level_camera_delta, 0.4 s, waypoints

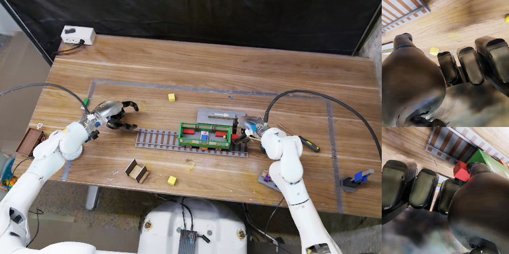R 161 1040 462, -53 84 -3, -17 -14 -97, 17, tips 37 -144 241, 38 -171 241, 32 -137 144, 51 -142 133, 63 -144 118. L -222 1059 549, 60 80 3, -4 -1 100, 59, tips -47 132 237, -49 204 237, -17 148 143, 1 156 132, 19 161 122. Camera 1135, 0 90 44, 100 0 0

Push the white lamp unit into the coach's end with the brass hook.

R500500500500500500483t500501500 L387505557503487527489t502505500i502494500
